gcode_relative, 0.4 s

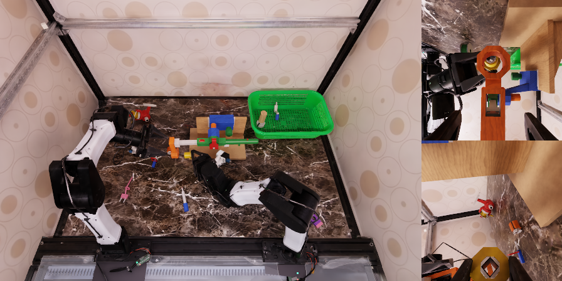R 335 51 116, 82 49 -28, -28 -7 -96, 35. L 343 167 190, 3 -87 -48, 100 2 2, 64. Camera -89 -15 912, 53 0 -85, 0 -100 0

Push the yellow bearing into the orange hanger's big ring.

T1 G91 G1 X0.2 Y3.1 Z-0.6 A0.0 B0.0 C0.0 S0.0
T2 G91 G1 X0.0 Y0.0 Z0.0 A0.0 B0.0 C0.0 S64.3
